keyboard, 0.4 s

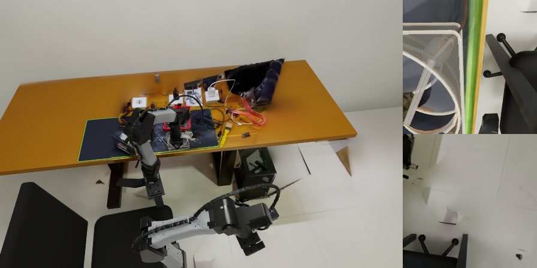R 163 854 292, 41 90 15, 34 0 -94, 93. L -141 1103 861, -2 100 -2, 18 -2 -98, 32. Camera 1152, 0 76 65, 100 0 0

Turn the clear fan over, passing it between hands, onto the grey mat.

R> d19 w19 i4 e1 l1 L> f9 x1
